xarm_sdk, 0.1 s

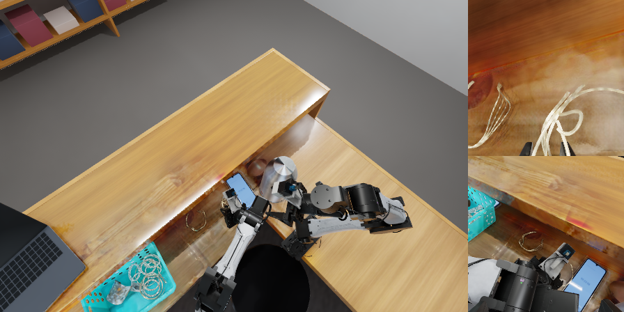R 146 -204 386, 72 47 -52, 54 -84 -1, 79. L 292 -126 69, 75 16 -64, -10 -93 -35, 22. Camera 68 21 1092, 34 -30 -89, -67 -75 0
right.set_servo_cartesian([146.4, -203.7, 385.7, -179.2, -58.9, 32.1])
right.set_gripper_position(706)
left.set_servo_cartesian([292.3, -125.6, 69.2, -151.5, -43.1, -26.8])
left.set_gripper_position(193)

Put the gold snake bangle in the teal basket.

right.set_servo_cartesian([146.4, -203.7, 385.6, -179.2, -58.8, 32.0])
right.set_gripper_position(713)
left.set_servo_cartesian([290.4, -123.1, 70.8, -151.0, -42.7, -27.8])
left.set_gripper_position(150)
